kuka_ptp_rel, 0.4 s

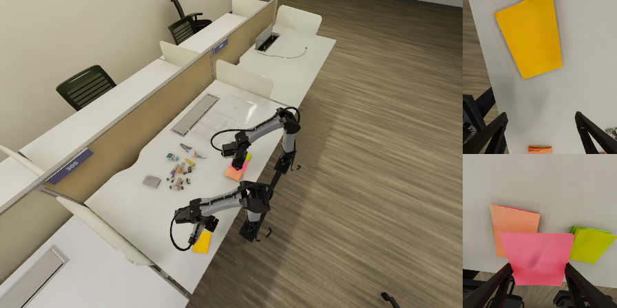R joints 44 102 73 -60 1 31, 233 -7 70, 2 0 -100, 22 -98 0, 75. L joints 37 90 60 -62 0 -60, 206 383 75, -2 -2 -100, 99 12 -2, 92. Camera -5 473 1016, 28 -46 -84, -85 -52 0

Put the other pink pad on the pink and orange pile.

R: PTP_REL {A1 2.87, A2 3.19, A3 4.34, A4 -1.22, A5 -0.24, A6 6.40}
R: GRIP(63.3)
L: PTP_REL {A1 4.25, A2 2.98, A3 1.13, A4 2.01, A5 -0.09, A6 -2.80}
L: GRIP(93.2)
